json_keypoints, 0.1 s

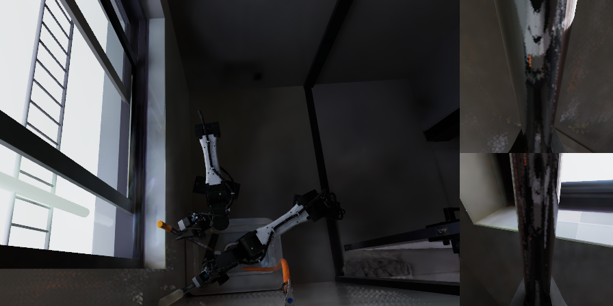R 258 -308 917, 59 -80 -13, -81 -58 -8, 16. L 397 -198 879, 65 -62 -44, -70 -72 -2, 16. Camera 333 -103 2117, -33 -6 -94, -19 98 0
{"right": {"points": [187.1, -212.0, 932.6, 272.4, -297.2, 918.0, 243.0, -318.3, 915.2]}, "left": {"points": [318.6, -123.8, 931.3, 383.9, -211.4, 878.4, 409.1, -185.5, 879.1]}}

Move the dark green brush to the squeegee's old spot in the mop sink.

{"right": {"points": [180.5, -215.0, 922.3, 257.1, -307.0, 908.8, 240.6, -318.2, 907.0]}, "left": {"points": [322.7, -125.6, 932.6, 397.3, -203.1, 878.6, 410.6, -188.2, 879.2]}}
